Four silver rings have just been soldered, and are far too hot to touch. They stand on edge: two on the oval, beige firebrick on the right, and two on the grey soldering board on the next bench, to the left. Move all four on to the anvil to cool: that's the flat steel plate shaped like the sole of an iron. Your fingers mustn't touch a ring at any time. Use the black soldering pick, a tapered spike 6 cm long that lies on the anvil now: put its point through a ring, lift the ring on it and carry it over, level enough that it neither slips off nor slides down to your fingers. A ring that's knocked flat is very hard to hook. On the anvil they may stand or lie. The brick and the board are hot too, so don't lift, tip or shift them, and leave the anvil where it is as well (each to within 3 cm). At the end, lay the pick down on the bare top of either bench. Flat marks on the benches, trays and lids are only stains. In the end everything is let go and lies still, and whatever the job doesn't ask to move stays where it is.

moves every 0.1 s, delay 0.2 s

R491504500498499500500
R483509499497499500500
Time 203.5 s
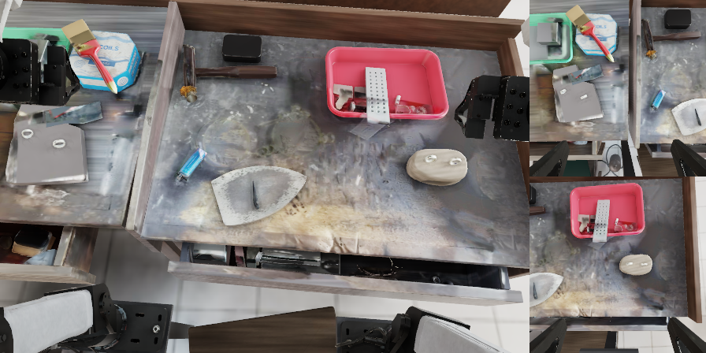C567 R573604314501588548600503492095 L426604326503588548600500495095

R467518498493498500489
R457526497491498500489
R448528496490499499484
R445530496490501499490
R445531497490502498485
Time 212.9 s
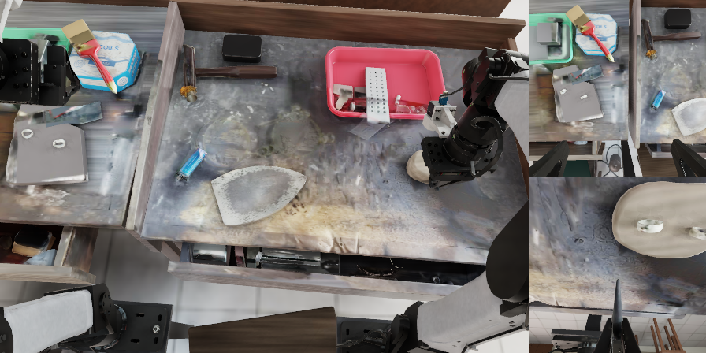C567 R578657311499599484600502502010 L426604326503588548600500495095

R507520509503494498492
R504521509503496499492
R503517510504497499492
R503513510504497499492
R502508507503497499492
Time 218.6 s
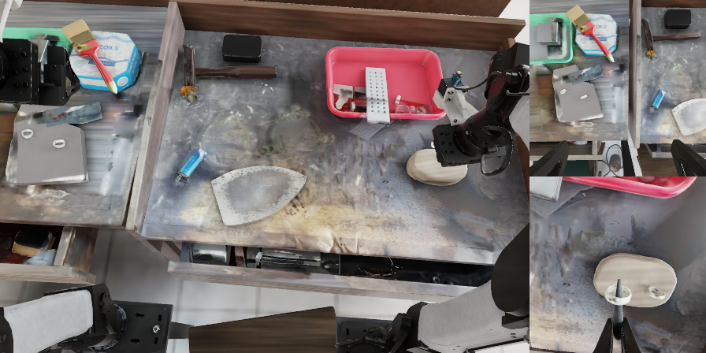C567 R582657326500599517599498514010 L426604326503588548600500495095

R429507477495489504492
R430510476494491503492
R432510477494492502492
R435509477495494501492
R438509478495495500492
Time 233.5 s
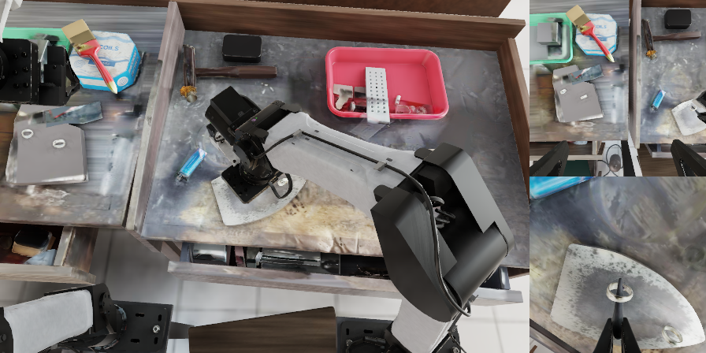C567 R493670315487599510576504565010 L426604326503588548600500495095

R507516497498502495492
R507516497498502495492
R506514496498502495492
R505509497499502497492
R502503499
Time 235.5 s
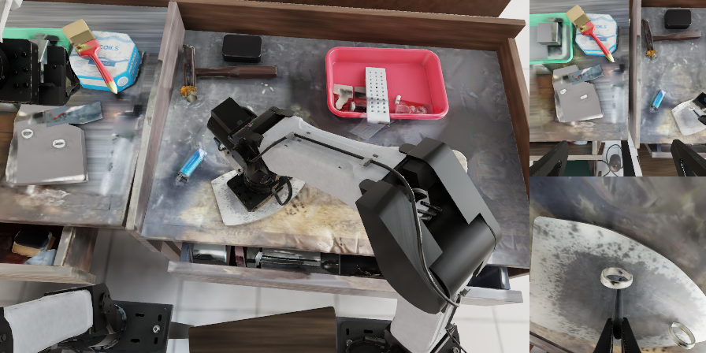C567 R498675312496600504578501563010 L426604326503588548600500495095

R507499487494499497492
R505499489495500498492
R504499491496500499492
R503500492496500499492
R502502493496499499492
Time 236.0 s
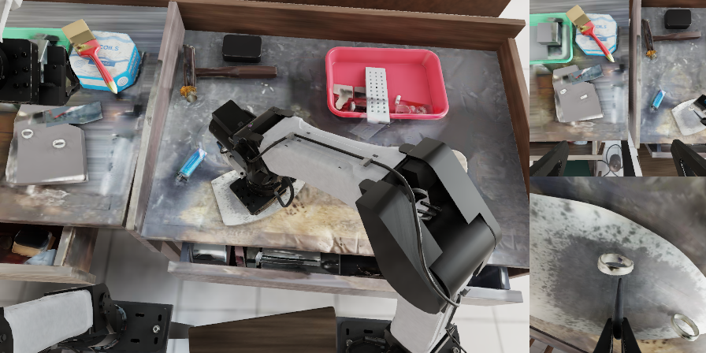C567 R500675310499600501578501563010 L426604326503588548600500495095

R502502493496499499492
R502501493496499499492
R502502493496499499492
R502501493496499499492
R501501494497500500492
R501501496
R500501498
hold
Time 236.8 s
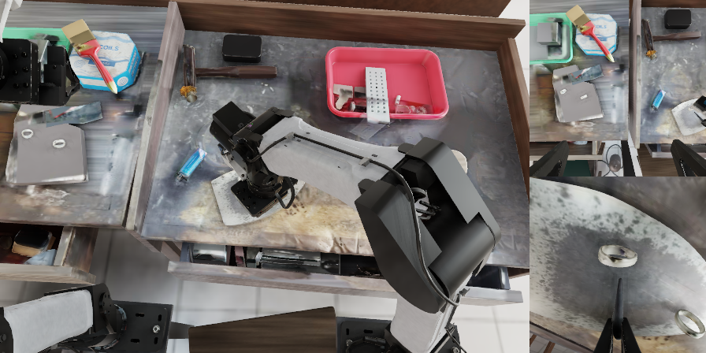C567 R500675308500600498578502563010 L426604326503588548600500495095

hold
hold
R501500500500500499514
R501500500500500499514
R500500500500500500512
hold
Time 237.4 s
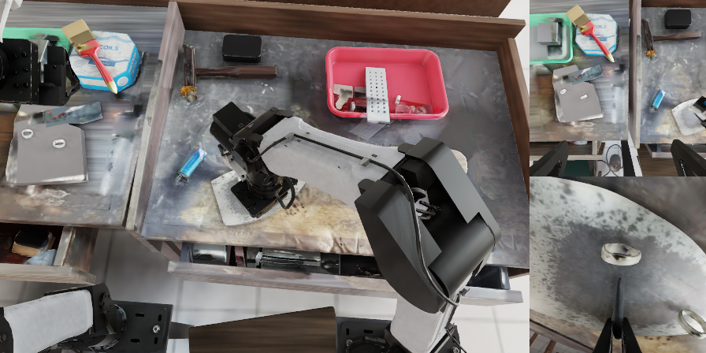C567 R500675308499600497578502563016 L426604326503588548600500495095

hold
hold
R499496502501500501507
R498491503503500502507
R496483505505500504500
R495476506507500506500
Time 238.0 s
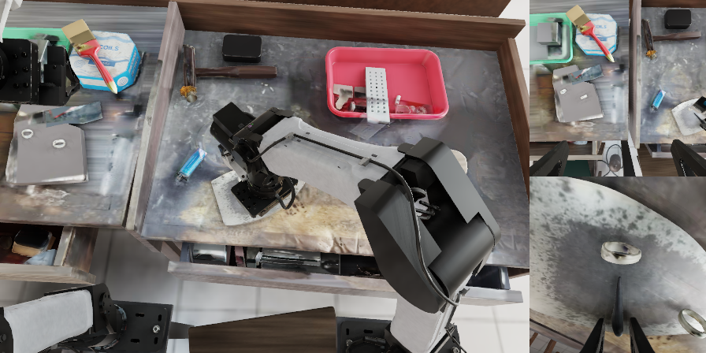C567 R500675308500600497578502563027 L426604326503588548600500495095

R496462506506500505500 L508505498498498500500
R498451506506500505500 L516509496497496500500
R507438505505501504500 L531519492493491499489
R515429506505502503500 L541524489491486499489
R530427504507508504500 L548528486490480499484
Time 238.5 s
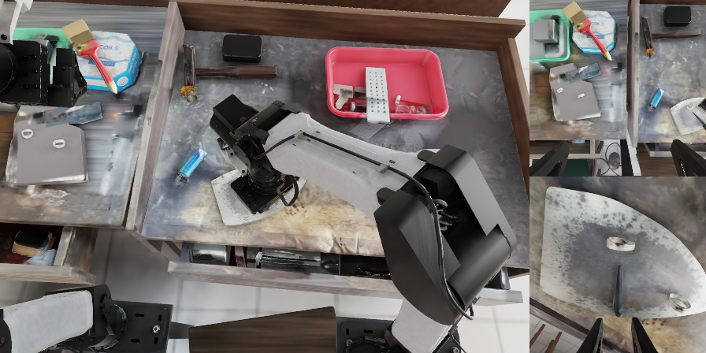C567 R500668308497600499578503563028 L430606325503589545600500495093

R543431504510514504500 L549530484489475499490
R555440501511517504500 L549534483488472500485
R559447501511519504500 L548538484486470501491
R563455501511519503500 L548539484486469500486
R563460501510519502500 L547539483486469500490
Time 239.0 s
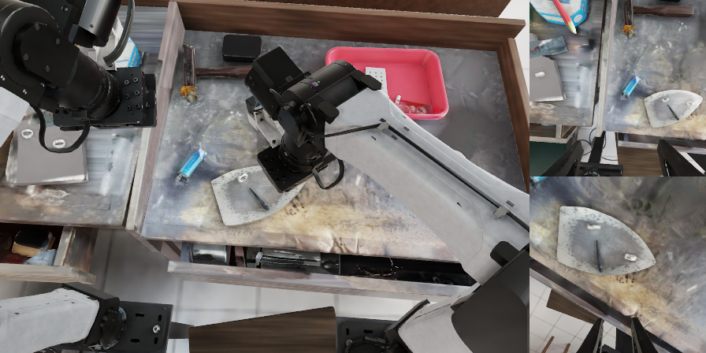C567 R512644310491599510585503553028 L455617320500594533600498507068

R562460501511519502500 L548537482487470499485
R561459501511518502500 L550536482487471498490
R560457501512517502500 L551537483487471496485
R559454503513515501500 L554538484488471494489
R557451504515514501500 L550542486489473493486
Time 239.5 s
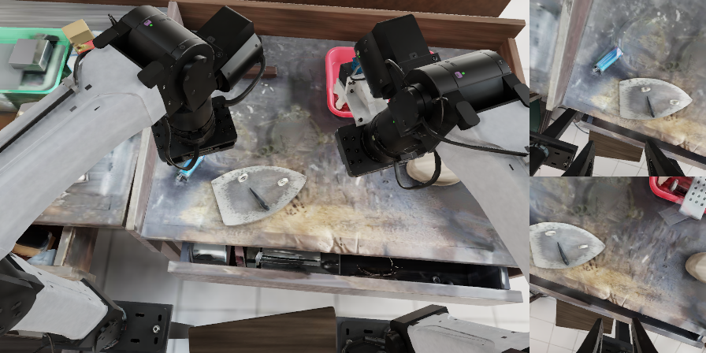C567 R534631311491597522596503529028 L475631315494599516595501531048

R555451503515513501500 L547546487489475493492
R547456502514511501500 L535548490492482495500
R540460501513509501500 L525551491494488498500
R530466501512506501500 L516546493497493500500
R525469501511504501500 L511539495498495500500
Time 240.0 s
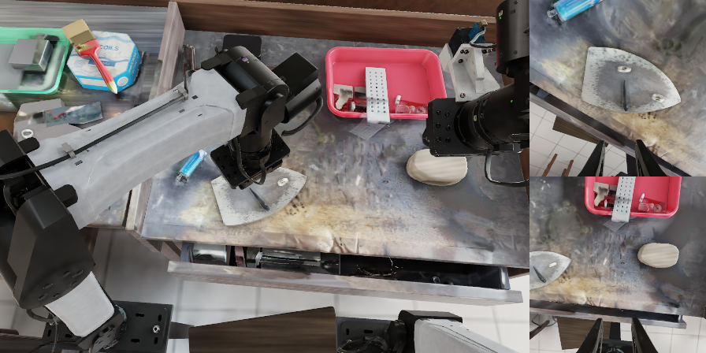C567 R559616313498593536600501503028 L494648311499600502583500556030

R519473502510503500500 L507531497499497500500
R516475503509502500500 L503526497
R512479504508501500500 L501522497
R511481504507501500500 L499520495498499502500
R506485504506500499500 L497515494498499503500
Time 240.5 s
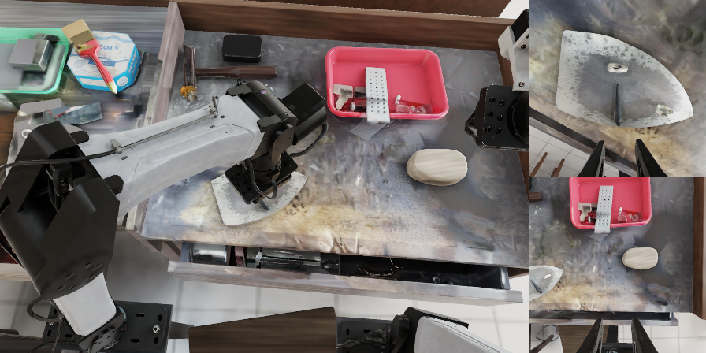C567 R571608313500590543600503493028 L499663310501600501580499560030

R503486504506499499500 L496511493497499503500
R501488504506499499500 L496508493497499504500
R501488504506499499500 L495507493497499504500
R502488504506499499500 L494507493497499504500
R502488504506499499500 L494507493497500504500
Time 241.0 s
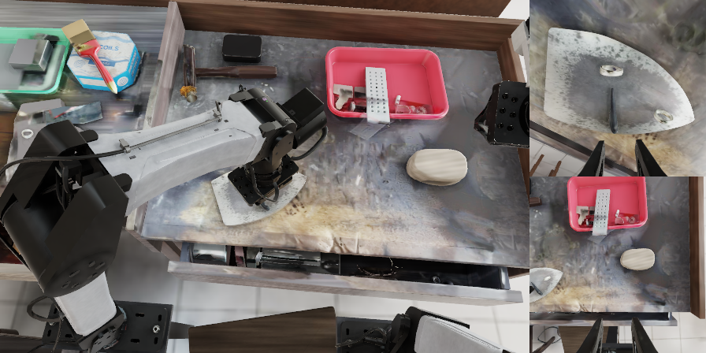C567 R572607313500590544600504492028 L500665311502600502580497561030

R502488504505500499500 L494506493497500504500
R501491503504500499500 L494505494497500503500
R501494502503500499500 L494502495498500503500
R501497501 L495500496
R501498501 L497500498
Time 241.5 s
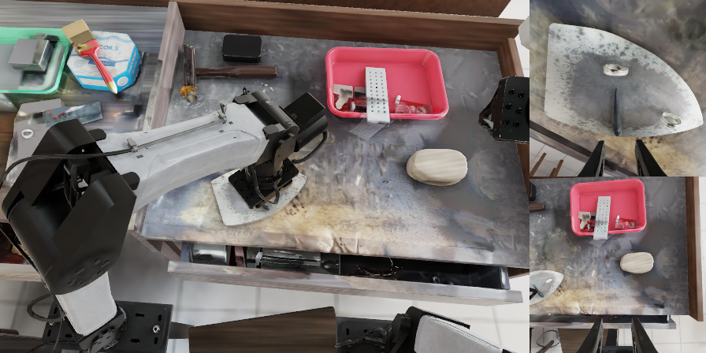C567 R573605314500588547600504492028 L500667310500600500579500561030

hold
hold
hold
hold
hold
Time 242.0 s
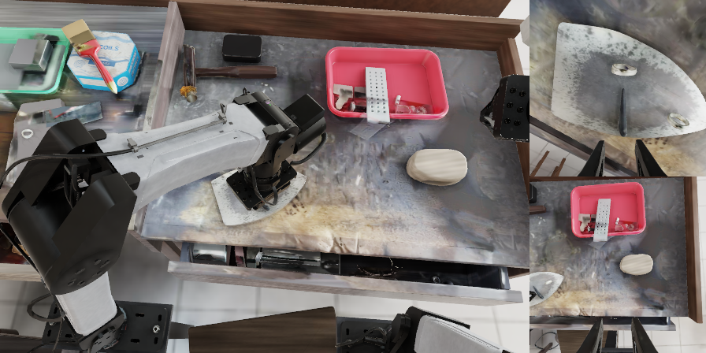C567 R573604314501588548600504492028 L499667309499600499579502561030

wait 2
L502505499
L504511498
L503511499
L505512501
L506510503
L507510504502499498500
L506510503502499498494
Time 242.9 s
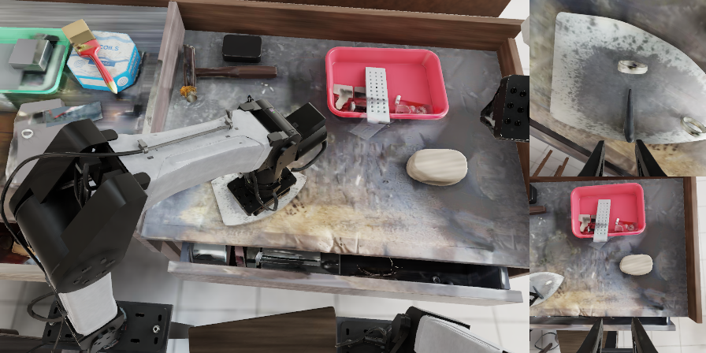C567 R573604314501588548600504492028 L498670307497600497580505560030

L505510504502500498494
L505508504502500498500
L505507505502500498500
L505508505502500498500
L504506504
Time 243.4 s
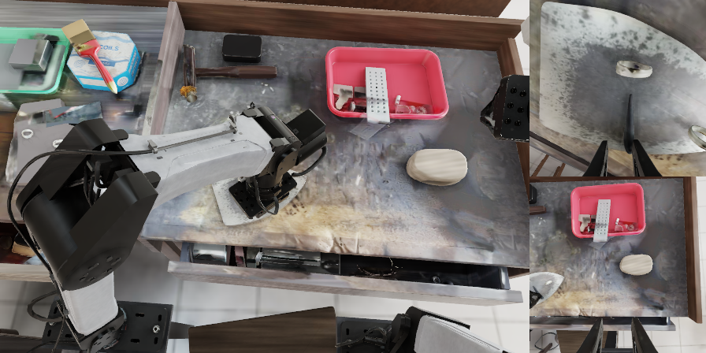C567 R573604314501588548600504492028 L499674307497600497579504561024

L504504504
L504502504502500498500
L504501504
L503501504
L503500503
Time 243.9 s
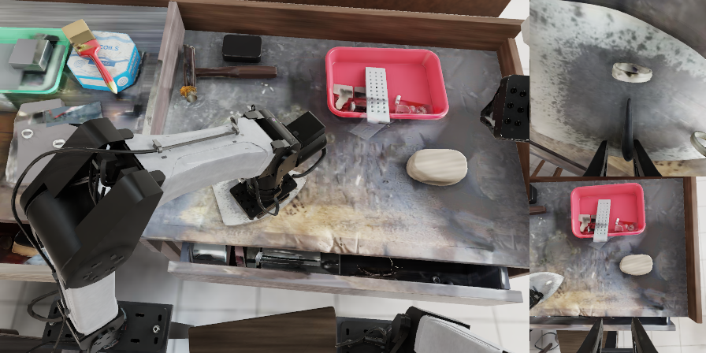C567 R573604314501588548600504492028 L499676307497600497580504561024

L502500502
hold
hold
hold
hold
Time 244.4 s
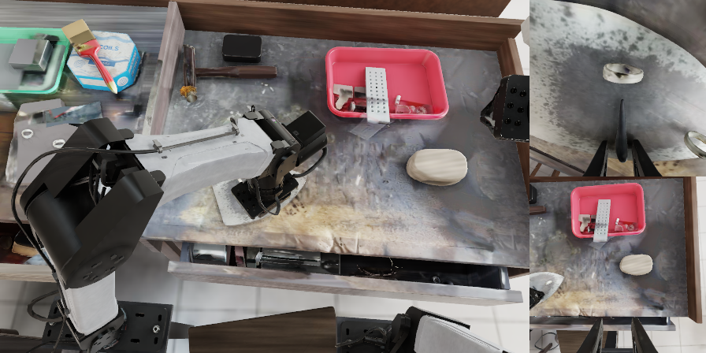C567 R573604314501588548600504492028 L500676308499600499580502561024

L499500500500500500477
L500500500500500500477
L499500500500500500491
L499500500500500500492
L499500500500500500492
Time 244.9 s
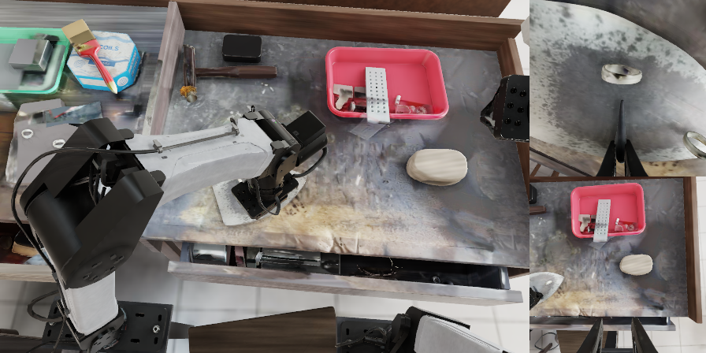C567 R573604314501588548600503492028 L500676308499600499580501561009

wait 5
L500495500501500499492
L502490501502500497492
L503481503504500495492
L506472504505500493492
L505458506504500495492
L501449505502500498492
L484442506498501502492
L466439506496502503492
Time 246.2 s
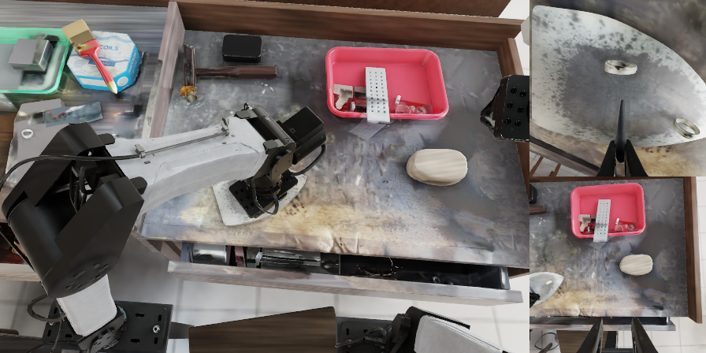C567 R573604314501588548600503492028 L501671308502600502580498561009

L443450505495503503492
L430461504494505501492
L425476501494508499492
L426487499493510498492
L430492500494511497492
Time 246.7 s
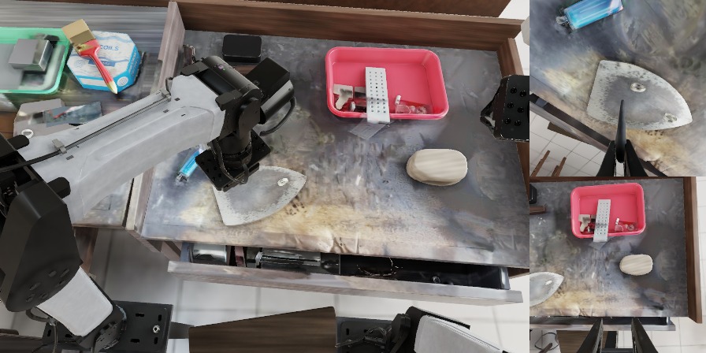C567 R573604314501588548600503492028 L488655313500600500579500562009

L434492502495512496492
L435492504497513495492
L435492504497513495492
L435492504497513494492
L435492504497514495492
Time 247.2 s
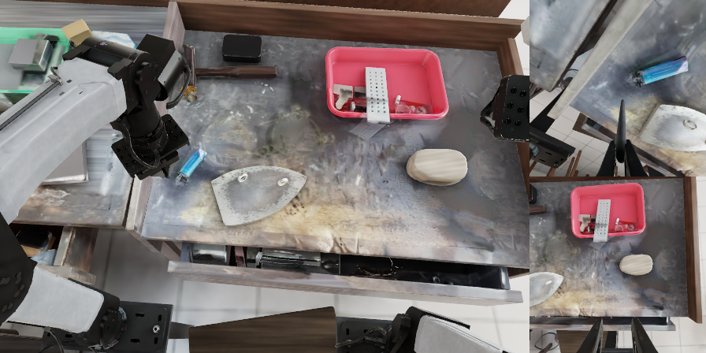C567 R573604314501588548600503492028 L454653315501600492580504560009

L436492504497514495492
L436493507497515495492
L436496510497515495492
L435500511498515495492
L448509508499513497492
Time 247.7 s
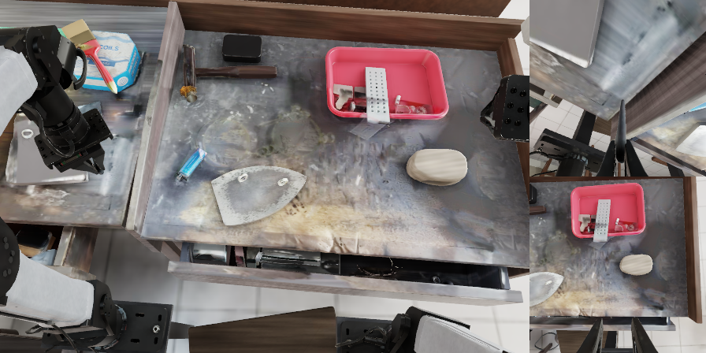C567 R573604314501588548600503492028 L425653317506599486584503555009

L460517507500511498492
L479522507501509499492
L489526510503507499492
L495525511504505500492
L494521513506503501492
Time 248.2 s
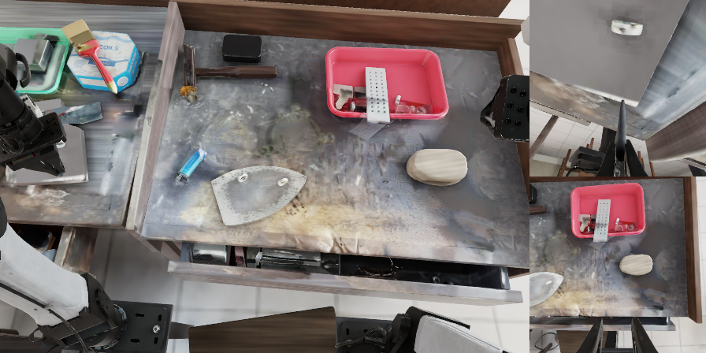C567 R573604314501588548600503492028 L408659318508598481588502547009

L493515515507502501492
L494512514506501501492
L495508512505501501492
L496504509504501500492
L497501507503501500492
